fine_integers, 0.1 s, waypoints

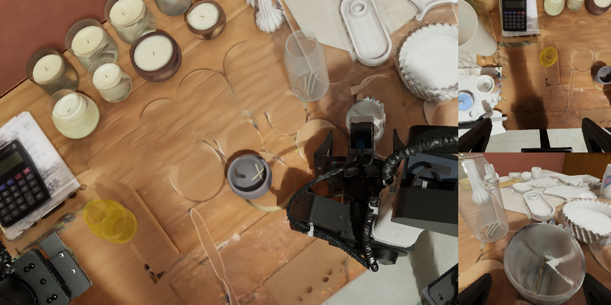R 271 -197 43, 74 -61 -30, -63 -78 2, 94. L 284 257 316, 46 -2 -89, -4 -100 0, 93. Camera 6 10 919, 40 -3 -92, -55 -80 -22
27114,-19716,4311,21262,-7411,15443,9400,28365,25728,31580,30423,-548,7399,9324

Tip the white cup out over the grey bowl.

28422,-21016,4442,20248,-8044,15436,9400,28350,25767,31573,30454,-492,7386,9400
